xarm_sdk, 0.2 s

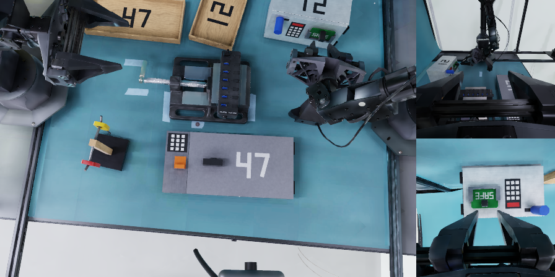R 114 -219 110, 86 -9 -50, 11 99 1, 30. L -5 176 297, -1 -100 -2, -100 1 2, 70. Camera -250 14 790, 20 1 -98, 8 -100 1
right.set_servo_cartesian([114.3, -219.2, 110.4, 178.8, 59.8, 172.7])
right.set_gripper_position(357)
left.set_servo_cartesian([-4.6, 175.9, 296.8, 133.8, -88.0, -44.3])
left.set_gripper_position(850)

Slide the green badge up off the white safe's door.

right.set_servo_cartesian([130.3, -225.5, 100.7, 180.5, 60.2, 173.6])
right.set_gripper_position(343)
left.set_servo_cartesian([-4.6, 175.9, 296.8, 135.3, -88.1, -45.9])
